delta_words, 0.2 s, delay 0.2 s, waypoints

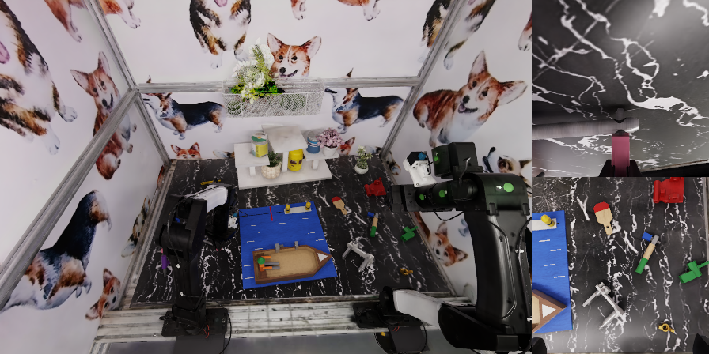R 373 518 370, -2 85 52, 100 0 3, 90. L -194 821 376, -17 90 -40, 88 -4 -46, 9. Camera 863, -1 75 66, 100 2 0

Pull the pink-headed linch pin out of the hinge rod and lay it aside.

R right 0 tipaway 0 open 1 L left 4 up 7 near 5 tipnear 11 tipleft 8 close 9
